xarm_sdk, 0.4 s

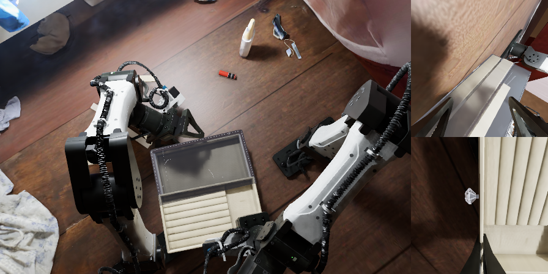R -79 29 96, 8 17 -98, 92 -40 0, 3. L 190 12 62, -66 -47 -59, -24 -61 76, 93. Camera 46 56 856, 15 -10 -98, -56 -83 0
right.set_servo_cartesian([-79.0, 29.1, 96.1, 179.9, -11.0, 66.6])
right.set_gripper_position(26)
left.set_servo_cartesian([189.7, 11.6, 62.0, 127.7, 16.6, -42.1])
left.set_gripper_position(845)

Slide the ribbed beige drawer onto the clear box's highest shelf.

right.set_servo_cartesian([-60.5, 19.5, 90.3, 179.2, -10.7, 67.1])
right.set_gripper_position(0)
left.set_servo_cartesian([189.8, 11.6, 61.9, 127.7, 16.6, -42.1])
left.set_gripper_position(850)
